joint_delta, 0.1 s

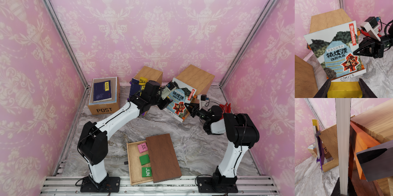R joints -2 113 40 72 -51 24, 437 -192 143, 66 75 -2, 68 -61 -40, 6. L joints -38 102 89 -17 14 16, 394 -59 258, 52 -70 -49, -84 -53 -12, 46. Camera -122 61 885, 63 0 -77, 0 -100 0

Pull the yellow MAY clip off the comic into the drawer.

R502441502444501450494 L505437442420516538454
